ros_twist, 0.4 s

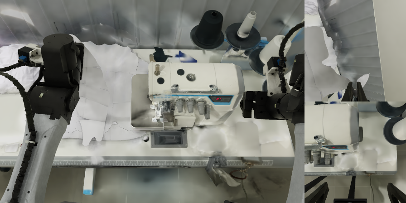R 275 -278 309, 46 0 -89, -2 -100 -1, 93. L 429 231 352, 90 18 -40, 43 -21 88, 9. Camera -7 22 879, 45 -2 -89, 0 -100 2

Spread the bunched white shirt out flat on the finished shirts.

right_twist: {linear: {x: 0.000, y: 0.000, z: 0.000}, angular: {x: 0.00, y: 0.00, z: 0.00}}
right_gripper: {position: 0.093}
left_twist: {linear: {x: 0.104, y: 0.000, z: -0.081}, angular: {x: 0.01, y: 0.11, z: 0.00}}
left_gripper: {position: 0.000}
